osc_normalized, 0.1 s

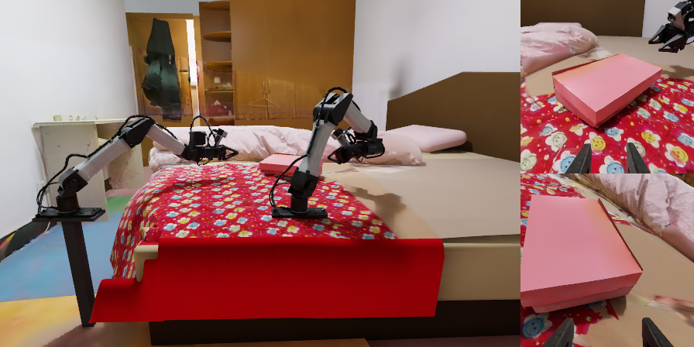R 338 -618 144, 78 55 -30, 62 -73 29, 53. L 406 -157 147, 23 -97 -5, -97 -23 2, 27. Camera -961 -251 404, 97 -2 -26, -2 -100 0

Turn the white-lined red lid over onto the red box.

[-0.013, 0.004, 0.002, 0.043, 0.036, -0.007, -0.15, 0.000, 0.000, 0.000, 0.000, 0.000, 0.000, 0.41]
